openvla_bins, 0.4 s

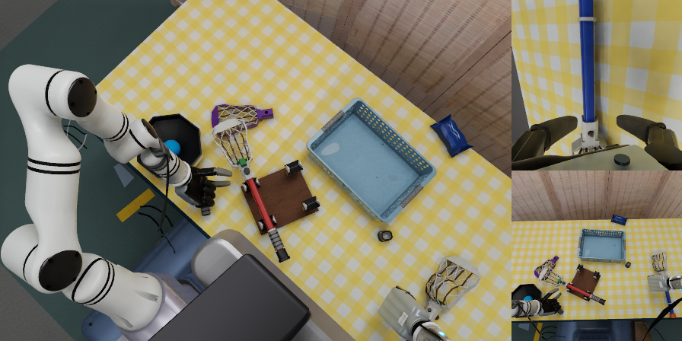R 367 367 969, 48 51 71, -61 -38 69, 38, tips -10 70 129, -9 131 136, -15 89 80, -33 88 75, -52 93 72. L -71 21 1019, 96 -13 24, -16 44 88, 43, tips -7 69 130, -5 134 138, 5 90 80, 22 91 75, 41 97 72. Camera 1110, 0 -23 -97

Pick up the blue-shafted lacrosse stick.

137 138 133 128 131 127 117 128 128 128 128 128 128 128 128 128 128 128 128 128 128 128 128 128 128 128 128 128 131 128 128 128 128 128 128 128 128 128 128 128 128 128 128 128
